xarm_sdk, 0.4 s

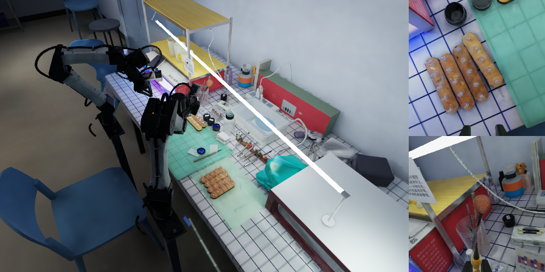R 374 54 198, 82 57 -4, 53 -79 -31, 7. L 219 235 166, 42 -15 -90, -43 -90 -5, 19. Camera -133 -806 907, 39 60 -70, 84 -55 -1
right.set_servo_cartesian([373.7, 54.2, 198.0, -97.3, -71.5, -48.3])
right.set_gripper_position(62)
left.set_servo_cartesian([219.4, 234.6, 166.1, -177.1, -26.2, -26.6])
left.set_gripper_position(173)

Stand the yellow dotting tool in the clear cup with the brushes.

right.set_servo_cartesian([376.1, 67.5, 219.1, -69.6, -71.4, -75.5])
right.set_gripper_position(0)
left.set_servo_cartesian([195.4, 236.5, 169.5, -180.0, -24.4, -30.3])
left.set_gripper_position(177)
